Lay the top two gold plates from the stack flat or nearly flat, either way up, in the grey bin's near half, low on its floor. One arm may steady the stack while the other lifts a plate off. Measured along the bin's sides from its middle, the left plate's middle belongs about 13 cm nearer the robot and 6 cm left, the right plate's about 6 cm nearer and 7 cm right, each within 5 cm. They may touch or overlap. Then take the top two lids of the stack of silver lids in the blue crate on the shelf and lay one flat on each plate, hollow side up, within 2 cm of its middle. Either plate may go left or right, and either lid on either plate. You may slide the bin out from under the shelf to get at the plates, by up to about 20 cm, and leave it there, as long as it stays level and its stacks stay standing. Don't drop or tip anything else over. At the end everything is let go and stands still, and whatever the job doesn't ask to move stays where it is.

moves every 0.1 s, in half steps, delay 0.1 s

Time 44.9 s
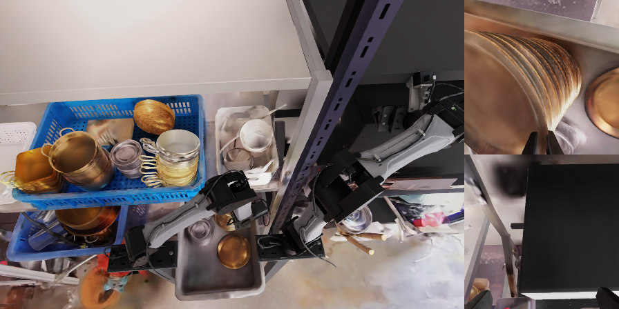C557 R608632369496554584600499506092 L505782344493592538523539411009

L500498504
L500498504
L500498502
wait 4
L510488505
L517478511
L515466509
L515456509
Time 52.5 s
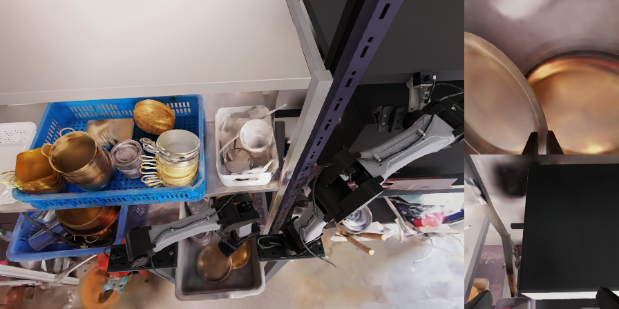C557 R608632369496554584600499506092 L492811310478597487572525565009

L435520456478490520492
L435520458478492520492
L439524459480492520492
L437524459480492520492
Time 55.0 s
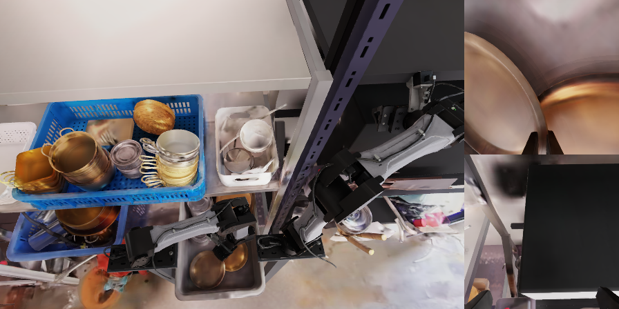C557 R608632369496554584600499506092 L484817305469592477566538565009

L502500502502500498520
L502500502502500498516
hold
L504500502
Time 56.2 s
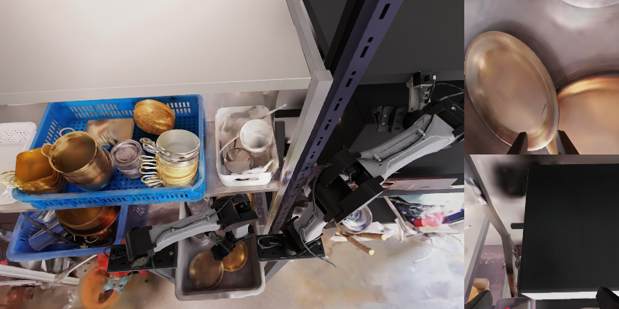C557 R608632369496554584600499506092 L482810305468592476565540565027

L527464514
L517482509
L513486507
L515486509
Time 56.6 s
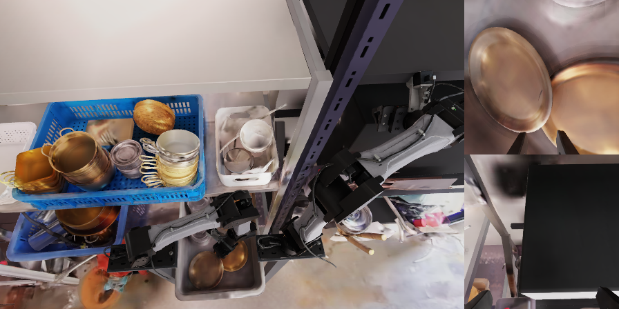C557 R608632369496554584600499506092 L485806306469592477565538565027

L517486507
L517486509
L515488507
L510492505
hold
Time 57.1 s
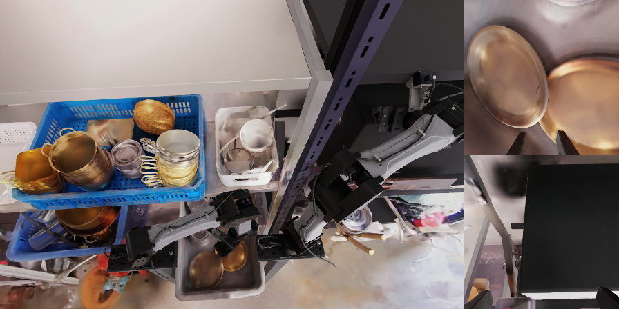C557 R608632369496554584600499506092 L487804307470593477566537565027

hold
L494502498
hold
hold
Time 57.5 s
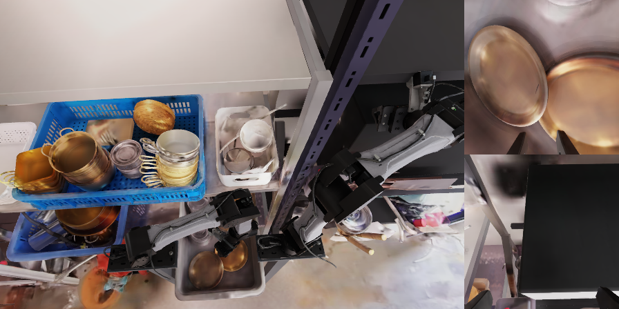C557 R608632369496554584600499506092 L486804307470593477566538565027

hold
hold
L498460498499514494530
L496420496497530488530
L502384500498542480516
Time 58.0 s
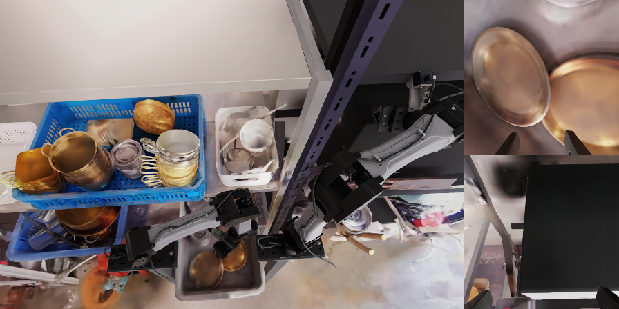C557 R608632369496554584600499506092 L484801306468592476568539562049

L527380512501550466500
L539390519504552458500
L535396519504554456500
L525402516505556460500
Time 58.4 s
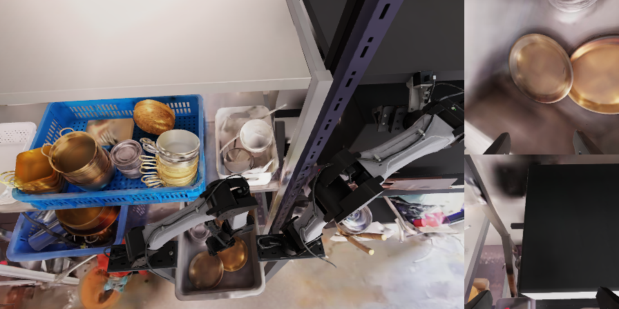C557 R608632369496554584600499506092 L481779305473594478582534546057

L523404514505556460500
L529406512509556461500
L533408511511556459500
L544410508515556459500
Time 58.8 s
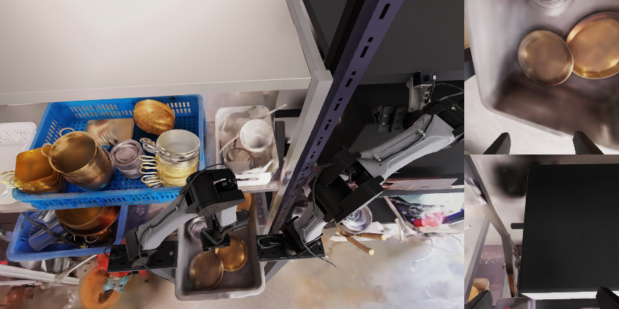C557 R608632369496554584600499506092 L478760304482597482595522523057

L548410504517556461500
L556408505519556461500
L558404507521554464500
L553392509525550470500
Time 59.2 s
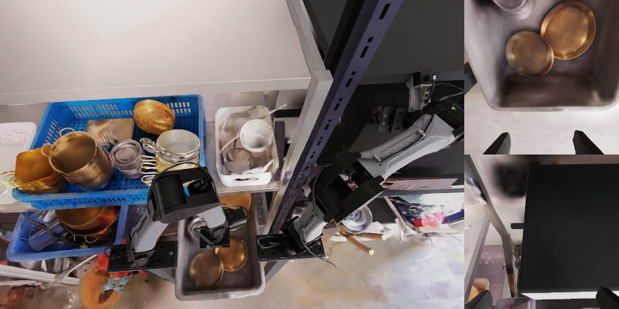C557 R608632369496554584600499506092 L483744303497599490600502499057

L551382512528548474500
L544372522532542479500
L538368531534538481500
L530362545534530483500
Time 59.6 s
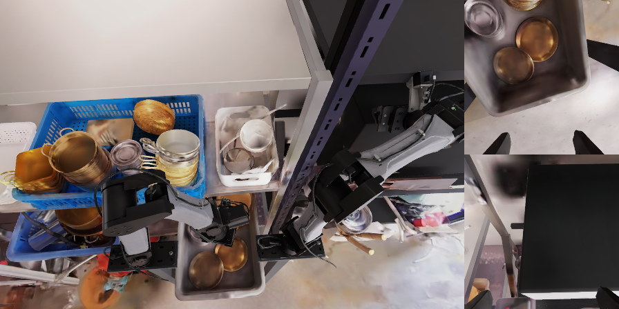C557 R608632369496554584600499506092 L490725304512599500597489477057

L528356553535526485500
L511354559535520487500
L497356564535516489500
L474360566533510491500
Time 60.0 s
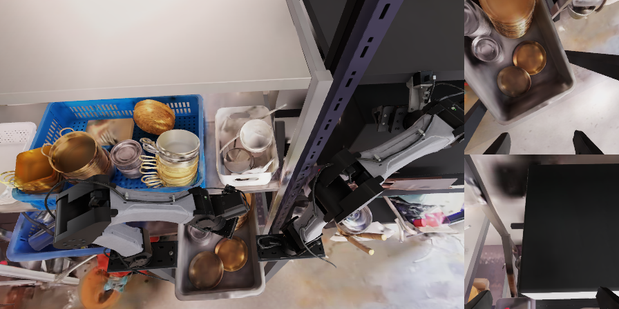C557 R608632369496554584600499506092 L492703309521597512592485463057

L464360567531508491500
L448366564529504492500
L439370561527502492500
L423380556525500492500
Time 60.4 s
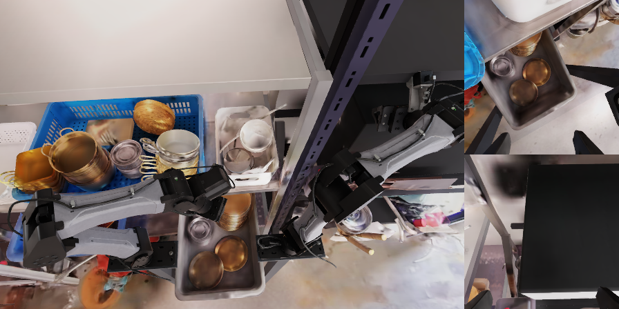C557 R608632369496554584600499506092 L483683318525594522591485461057

L411386553525498492500
L418406543523498494500
L431422532519500494500
L444436527517502493500
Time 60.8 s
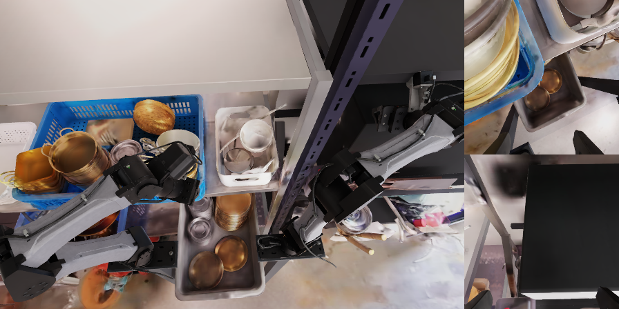C557 R608632369496554584600499506092 L465669324523592532594488467057

L470448524513504491500
L470448526517502491500
L463448531519500494500
L449444538523494494500
